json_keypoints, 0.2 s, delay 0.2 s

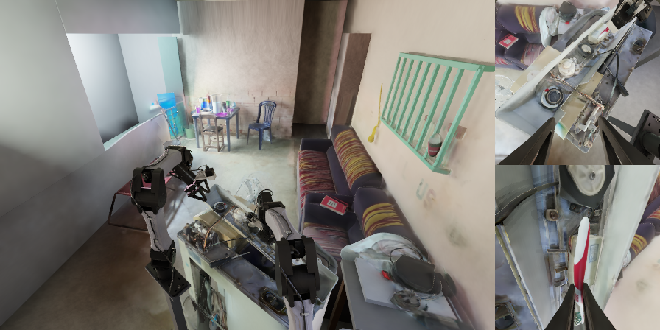R 354 50 116, 39 12 -91, 92 -4 39, 12. L 282 373 220, 35 -52 -77, -81 -58 2, 63. Camera -233 -323 855, 66 57 -49, 66 -75 0
{"right": {"points": [307.4, 34.8, 225.8, 339.5, 50.1, 110.1, 368.7, 49.0, 122.4]}, "left": {"points": [239.3, 436.4, 313.4, 247.9, 349.4, 221.4, 315.3, 397.4, 219.6]}}

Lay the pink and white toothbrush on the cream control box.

{"right": {"points": [310.9, 35.6, 231.3, 350.4, 52.4, 118.7, 368.6, 51.4, 126.8]}, "left": {"points": [239.2, 436.4, 313.4, 248.5, 349.8, 221.4, 314.7, 397.0, 219.6]}}
